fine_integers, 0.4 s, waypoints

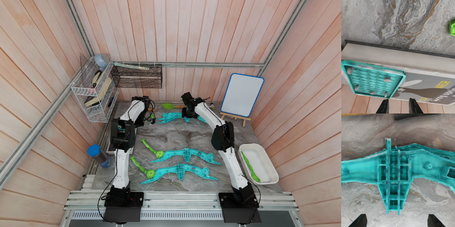R 527 -73 92, 40 -2 -92, -7 -100 -1, 63. L 430 303 100, 1 40 -92, -98 -16 -8, 22. Camera -128 67 886, 65 -1 -76, 0 -100 1
52715,-7349,9228,30700,-1168,6386,6334,42995,30256,9997,-21433,17991,3660,2166

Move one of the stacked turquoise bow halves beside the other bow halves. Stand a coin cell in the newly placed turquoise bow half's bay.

52714,-7346,9228,30702,-1168,6385,6392,44186,31479,9539,-19219,20269,4177,2138
